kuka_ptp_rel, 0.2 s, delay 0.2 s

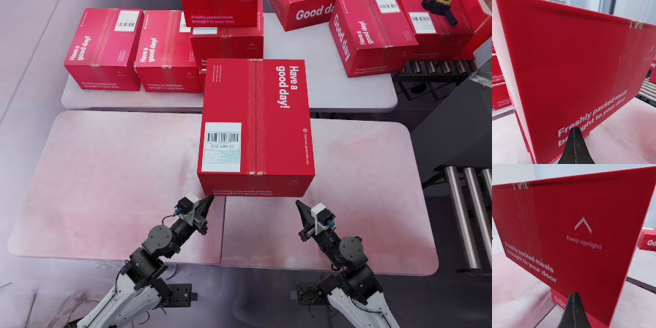R joints 32 41 61 -21 -2 0, 228 -160 445, 83 56 -1, 56 -83 0, 0. L joints -43 53 66 -16 -4 -4, 247 94 447, 77 -63 -5, -63 -78 6, 0. Camera -17 0 1248, 42 -1 -91, -1 -100 1

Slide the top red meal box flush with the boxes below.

R: PTP_REL {A1 -0.02, A2 0.12, A3 0.30, A4 -0.42, A5 -0.22, A6 0.16}
L: PTP_REL {A1 -0.31, A2 -0.18, A3 -0.11, A4 0.20, A5 -0.46, A6 -0.10}
L: GRIP(0.4)
